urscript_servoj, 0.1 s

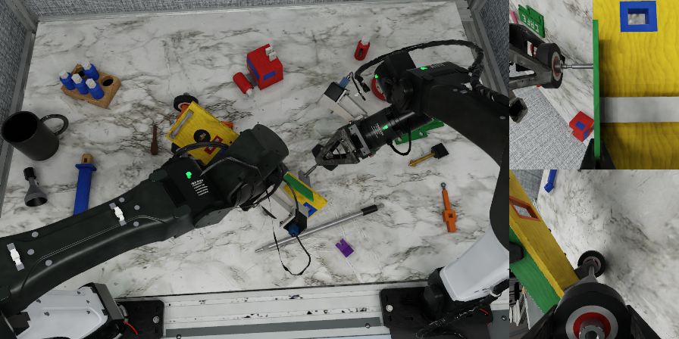R joints 11 101 67 -59 -54 -26, 268 -115 121, -19 79 -59, 48 -45 -76, 55. L joints -57 84 60 -27 -10 91, 236 -11 159, 48 -44 -76, -40 66 -64, 4. Camera -24 27 790, 38 -1 -93, -5 -100 -1
servoj([0.1838, 1.7585, 1.1742, -1.0369, -0.9465, -0.4468]) # right
rq_move(100) # right
servoj([-1.0011, 1.4628, 1.0518, -0.4667, -0.1809, 1.5886]) # left
rq_move(245) # left

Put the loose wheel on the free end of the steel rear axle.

servoj([0.1932, 1.7556, 1.1579, -1.0079, -0.9475, -0.4293]) # right
rq_move(212) # right
rq_move(255) # left
